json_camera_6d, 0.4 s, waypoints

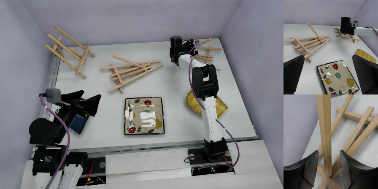R 324 -288 1068, 84 -36 41, 38 92 5, 40. L -203 -1 641, 38 -85 35, 84 16 -52, 94. Camera 884, -1 -47 -88
{"right": {"position": [0.324, -0.288, 1.068], "rotation": [0.393, -0.112, -0.913, 0.378, 0.924, 0.049], "gripper": 0.040}, "left": {"position": [-0.203, -0.001, 0.641], "rotation": [-0.383, -0.493, -0.781, 0.842, 0.163, -0.515], "gripper": 0.094}}

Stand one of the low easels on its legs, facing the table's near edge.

{"right": {"position": [0.327, -0.290, 1.069], "rotation": [0.382, -0.121, -0.916, 0.375, 0.926, 0.034], "gripper": 0.000}, "left": {"position": [-0.203, -0.001, 0.641], "rotation": [-0.383, -0.493, -0.781, 0.842, 0.163, -0.515], "gripper": 0.094}}
